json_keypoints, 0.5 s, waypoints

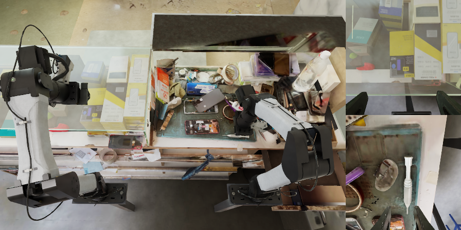R 256 -262 54, 1 1 -100, -100 7 -1, 32. L 268 354 299, 46 -1 -89, 0 -100 1, 92. Camera -118 25 887, 47 0 -88, 1 -100 1
{"right": {"points": [253.9, -263.2, 174.2, 281.6, -264.4, 54.5, 229.5, -260.5, 53.8]}, "left": {"points": [213.4, 355.0, 405.6, 268.6, 298.2, 299.5, 268.1, 410.4, 298.5]}}

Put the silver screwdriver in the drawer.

{"right": {"points": [248.4, -262.5, 136.3, 273.1, -263.9, 15.9, 220.4, -260.1, 16.6]}, "left": {"points": [213.3, 355.0, 405.8, 268.6, 298.2, 299.7, 268.2, 410.4, 298.7]}}
